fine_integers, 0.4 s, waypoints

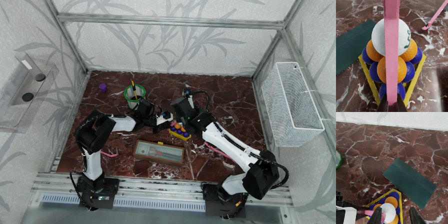R 331 -105 220, 75 2 -66, 7 -100 6, 31. L 318 -29 60, 9 -87 -49, -99 -10 -1, 10. Camera -139 -43 972, 51 3 -86, 6 -100 0
33073,-10542,21951,28373,1387,12882,3146,31833,-2900,5994,16696,-15122,9801,991

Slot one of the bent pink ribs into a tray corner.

33074,-10538,21960,28379,1377,12916,3190,31868,-3737,5793,16663,-15107,9789,0
